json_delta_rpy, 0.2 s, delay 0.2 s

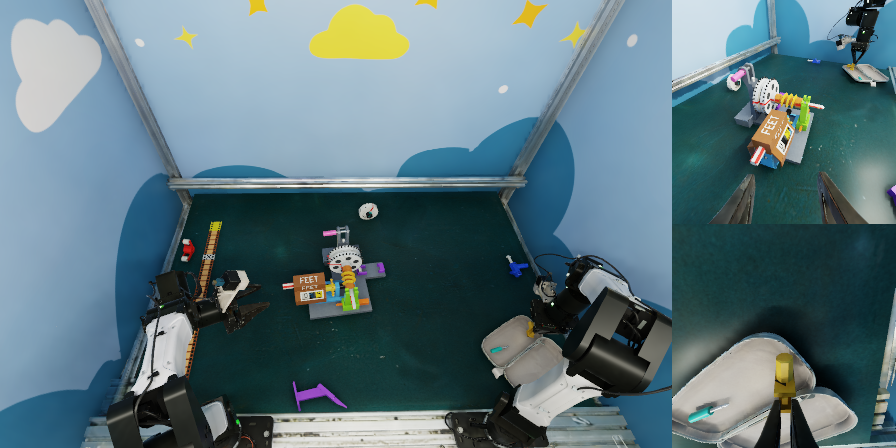R 219 -471 53, -3 3 -100, -20 -98 -2, 8. L 255 237 185, 45 -85 -28, -88 -47 -1, 47. Camera -112 78 906, 63 -3 -78, -2 -100 2

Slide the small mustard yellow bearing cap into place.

{"right": {"position": {"x": 1.9, "y": 1.1, "z": 18.4}, "rotation": {"roll": 0.6, "pitch": -0.2, "yaw": 0.2}, "grip": 0.00}, "left": {"position": {"x": 3.3, "y": -22.6, "z": 15.9}, "rotation": {"roll": -0.4, "pitch": 2.5, "yaw": 1.0}, "grip": 0.32}}
